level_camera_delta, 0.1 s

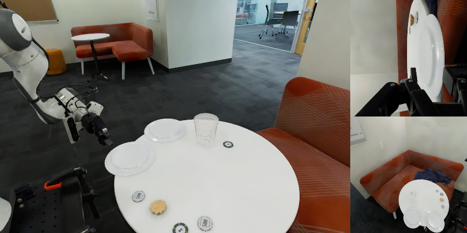R -290 477 646, 71 11 -70, -7 99 8, 42. Camera 509, -2 51 86, 100 5 0

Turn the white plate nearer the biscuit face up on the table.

R518530502490499491499
